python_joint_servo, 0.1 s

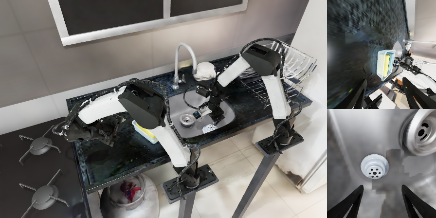R joints 26 123 63 -29 4 -63, 313 -92 -78, 5 -5 -100, 100 -2 5, 80. L joints 53 117 86 -81 47 30, 286 404 110, 43 -64 -64, 34 -54 77, 75. Camera -346 503 794, 66 -31 -69, -42 -91 0
right.servo_j([0.449, 2.139, 1.092, -0.504, 0.061, -1.102])
right.gripper.move(0.080)
left.servo_j([0.923, 2.035, 1.505, -1.411, 0.814, 0.515])
left.gripper.move(0.075)

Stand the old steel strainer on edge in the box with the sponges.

right.servo_j([0.441, 2.138, 1.075, -0.517, -0.001, -1.127])
left.gripper.move(0.076)
